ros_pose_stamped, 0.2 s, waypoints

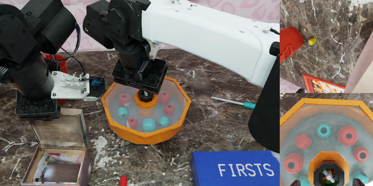R 371 -18 152, 38 -17 -91, -43 -90 -1, 58. L 294 186 181, 39 10 -92, -92 -6 -40, 55. Camera -56 19 543, 71 -4 -70, -6 -100 0
right_pose: {position: {x: 0.3712, y: -0.0183, z: 0.1521}, orientation: {x: 0.952, y: -0.217, z: 0.212, w: 0.043}}
right_gripper: {position: 0.0585}
left_pose: {position: {x: 0.2944, y: 0.1856, z: 0.1812}, orientation: {x: -0.719, y: 0.664, z: -0.113, w: 0.171}}
left_gripper: {position: 0.0550}

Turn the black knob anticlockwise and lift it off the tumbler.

right_pose: {position: {x: 0.3713, y: -0.0183, z: 0.1434}, orientation: {x: 0.952, y: -0.218, z: 0.211, w: 0.045}}
right_gripper: {position: 0.0582}
left_pose: {position: {x: 0.2893, y: 0.1752, z: 0.2052}, orientation: {x: -0.714, y: 0.667, z: -0.142, w: 0.159}}
left_gripper: {position: 0.0560}
